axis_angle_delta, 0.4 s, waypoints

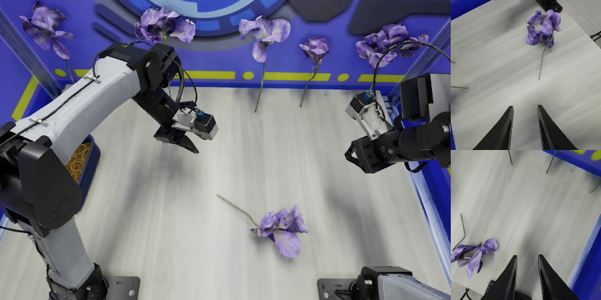R 271 -278 197, 38 17 -91, 41 -91 0, 33. L 308 74 173, -22 -56 -80, -89 45 -7, 38. Camera -11 5 702, 50 1 -87, 1 -100 0

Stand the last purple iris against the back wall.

right position: 0.4 -0.5 0.0; rotation: -0.36 0.53 0.76 0.2; gripper: 3.4
left position: 0.0 -0.1 0.1; rotation: -0.98 -0.20 0.03 0.3; gripper: 3.8
